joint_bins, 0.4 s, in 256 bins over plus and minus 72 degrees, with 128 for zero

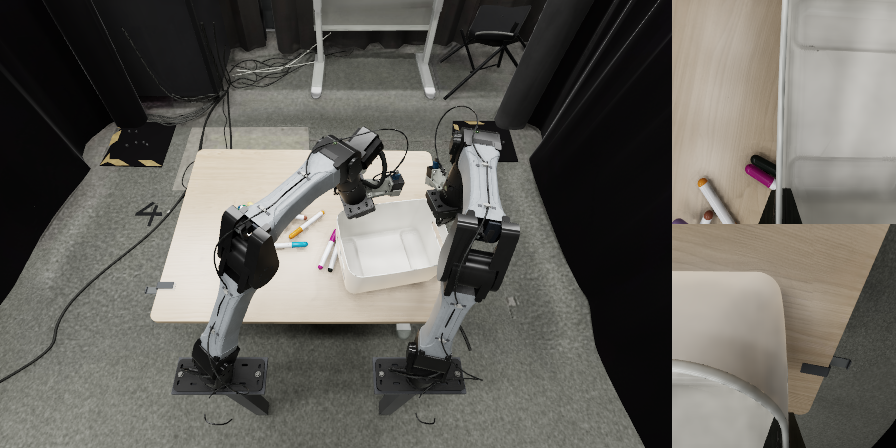R joints -12 107 102 -89 -3 -25, 323 -292 164, -7 6 -100, 22 -97 -8, 3. L joints -41 125 126 -74 9 35, 349 -104 169, 11 -31 -95, -97 -23 -4, 3. Camera -172 -25 902, 55 -1 -83, 0 -100 1

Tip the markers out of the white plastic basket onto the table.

127 131 122 133 130 127 0 128 129 119 136 131 127 0
